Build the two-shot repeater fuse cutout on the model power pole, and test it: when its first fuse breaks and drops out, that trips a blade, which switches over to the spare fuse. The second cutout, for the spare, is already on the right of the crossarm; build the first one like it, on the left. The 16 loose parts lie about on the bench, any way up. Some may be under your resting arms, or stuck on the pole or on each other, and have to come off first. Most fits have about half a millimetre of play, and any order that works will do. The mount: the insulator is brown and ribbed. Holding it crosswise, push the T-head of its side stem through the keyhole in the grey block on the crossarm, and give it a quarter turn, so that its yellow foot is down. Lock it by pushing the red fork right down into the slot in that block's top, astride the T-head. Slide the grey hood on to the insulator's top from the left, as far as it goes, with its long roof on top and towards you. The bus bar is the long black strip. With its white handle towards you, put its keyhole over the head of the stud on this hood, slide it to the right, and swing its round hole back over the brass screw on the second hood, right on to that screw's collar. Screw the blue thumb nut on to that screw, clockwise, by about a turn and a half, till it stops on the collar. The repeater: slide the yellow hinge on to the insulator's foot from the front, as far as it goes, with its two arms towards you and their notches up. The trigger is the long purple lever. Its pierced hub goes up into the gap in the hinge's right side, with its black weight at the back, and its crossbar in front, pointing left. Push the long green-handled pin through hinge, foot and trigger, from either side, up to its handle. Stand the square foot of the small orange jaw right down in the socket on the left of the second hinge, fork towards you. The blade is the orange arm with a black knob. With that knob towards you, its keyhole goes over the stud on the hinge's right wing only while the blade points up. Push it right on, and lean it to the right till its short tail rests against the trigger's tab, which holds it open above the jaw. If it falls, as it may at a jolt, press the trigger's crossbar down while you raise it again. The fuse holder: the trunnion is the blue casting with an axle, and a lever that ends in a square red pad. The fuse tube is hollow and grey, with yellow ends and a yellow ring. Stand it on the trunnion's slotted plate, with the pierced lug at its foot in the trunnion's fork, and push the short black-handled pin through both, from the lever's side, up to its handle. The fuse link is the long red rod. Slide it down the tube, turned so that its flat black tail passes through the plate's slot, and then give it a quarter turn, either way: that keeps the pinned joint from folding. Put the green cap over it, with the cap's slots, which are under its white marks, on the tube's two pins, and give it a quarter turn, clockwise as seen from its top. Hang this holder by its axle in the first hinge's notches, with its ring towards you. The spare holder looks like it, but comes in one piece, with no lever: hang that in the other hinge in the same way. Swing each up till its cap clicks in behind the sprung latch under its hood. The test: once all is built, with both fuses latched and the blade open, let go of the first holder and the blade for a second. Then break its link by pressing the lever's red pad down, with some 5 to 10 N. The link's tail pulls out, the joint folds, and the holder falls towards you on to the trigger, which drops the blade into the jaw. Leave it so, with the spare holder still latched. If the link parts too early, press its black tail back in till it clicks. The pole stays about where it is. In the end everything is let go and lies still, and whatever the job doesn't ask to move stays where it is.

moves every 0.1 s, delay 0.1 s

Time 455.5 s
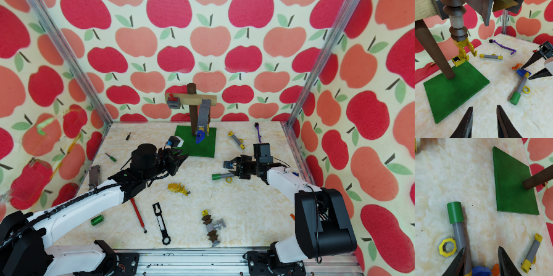C549 R523677354438566542509453588040 L474646351563537569571509430029

R512509504491503475500
R515510500491503473500
R517509497490502472500
R518506494490501472500
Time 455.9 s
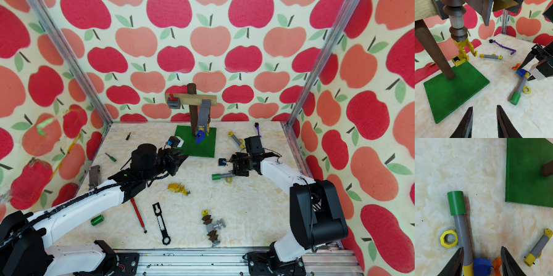C549 R524680355457584534500462593045 L474646351563537569571509430029

R519502493491500471500
R521500491491499471500
R521499491492498472500
R522498491492497472500
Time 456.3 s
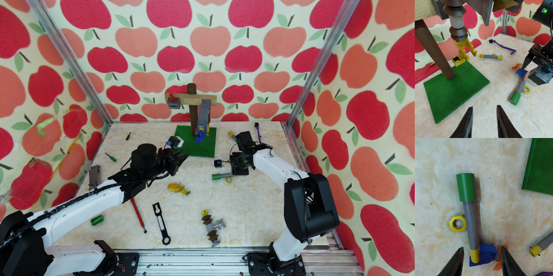C549 R527681353478594525491473596045 L474646351563537569571509430029

R519502495495498479500
R514505499498498486500
R511506501500499491500
R507506504501499494500
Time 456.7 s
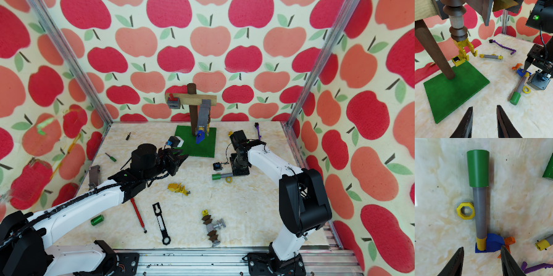C549 R531682351492598520487479597045 L474646351563537569571509430029

R506507504501499496500
R505509504501499496500
R505509505501499497500
R504505505502499497500
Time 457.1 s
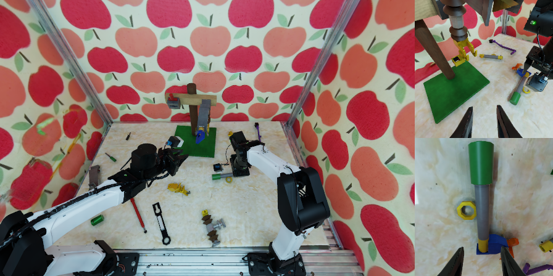C549 R531685351493598519487481597045 L474646351563537569571509430029

R504502505502499497500
R503500504502498497500
R504500504502499497500
R504500504502499497500
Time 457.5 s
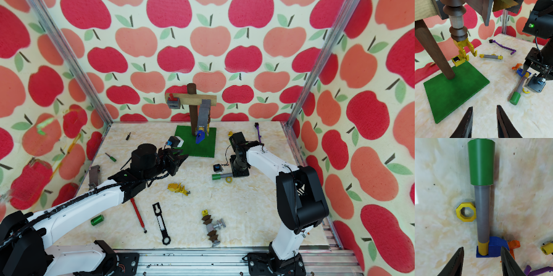C549 R531686351493598519486480597045 L474646351563537569571509430029

R504500504502499497500
R504500503502499497500
R504500503502499497500
R504500503502499497500
R504499503502499497500
R504499503502499497500
R504499503502499497500
R504499503502499497500
R503500502501499497500
R500501500500498498500
R499502499
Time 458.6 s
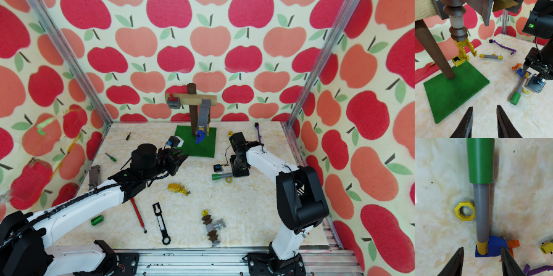C549 R531686352494598519486480597045 L474646351563537569571509430029

R499502499
R499502499
R498501499
R499501499
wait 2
